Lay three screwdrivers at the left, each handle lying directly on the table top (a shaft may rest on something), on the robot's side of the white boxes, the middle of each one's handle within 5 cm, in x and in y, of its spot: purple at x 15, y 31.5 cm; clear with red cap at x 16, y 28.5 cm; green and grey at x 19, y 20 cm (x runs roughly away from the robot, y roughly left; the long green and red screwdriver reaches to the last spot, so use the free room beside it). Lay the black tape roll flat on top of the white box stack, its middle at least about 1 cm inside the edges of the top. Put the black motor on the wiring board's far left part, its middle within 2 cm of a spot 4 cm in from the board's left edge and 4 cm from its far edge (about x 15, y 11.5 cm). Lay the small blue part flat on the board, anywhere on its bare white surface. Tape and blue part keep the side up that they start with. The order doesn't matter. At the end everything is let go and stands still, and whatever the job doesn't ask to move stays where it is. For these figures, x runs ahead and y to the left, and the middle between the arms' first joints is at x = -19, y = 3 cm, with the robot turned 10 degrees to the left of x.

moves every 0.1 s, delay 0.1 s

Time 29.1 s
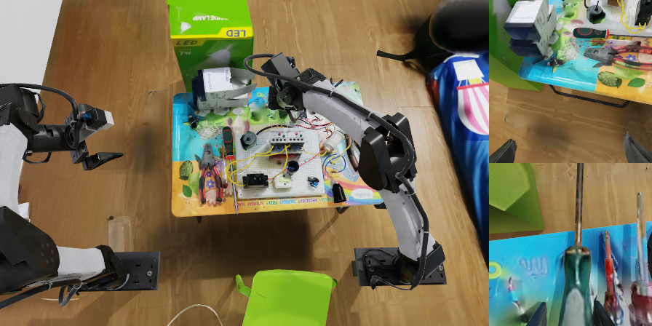C570 R531712376500590544600501498037 L426673327567566534534514407091

R501497501500501499476
R501497502500501500484
R500497502501501500484
R500497502501501500484
R499488503502501501490
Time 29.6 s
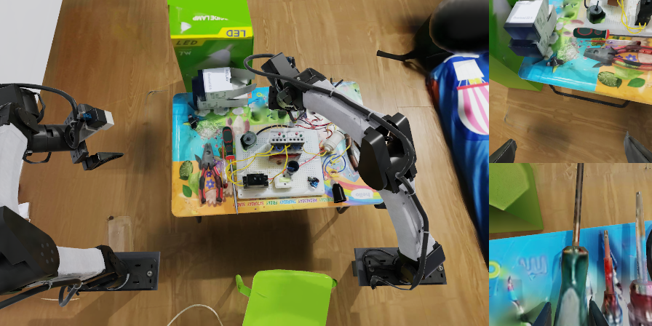C570 R531712376501590544600500498029 L426673327567566534534514407091

R498479504504501502490
R497466507507500504490
R495453508509500506490
R495446509510500507490
R495440509511500508490
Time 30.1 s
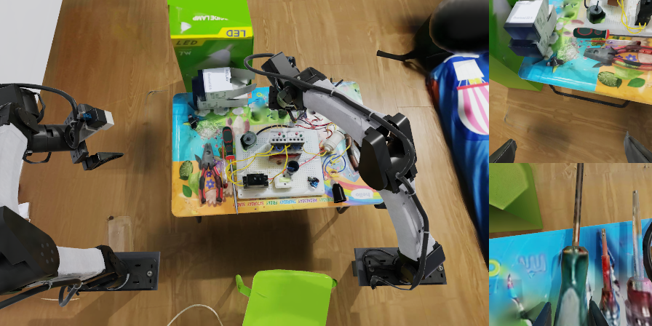C570 R532710376501590544600500498029 L426673327567566534534514407091

R496447508510500507490
R497458507508500505490
R497468506506500504490
R498472505506500504490
R498472505506500504490
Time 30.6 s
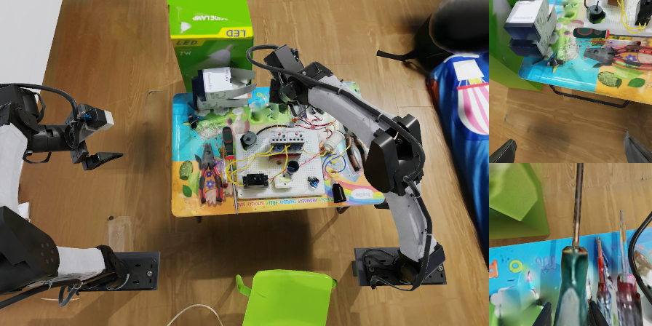C570 R531703377498588547600504498029 L426673327567566534534514407091

R498473505506500503490
R499476504505500503490
R499482503504500502490
R500491502
hold
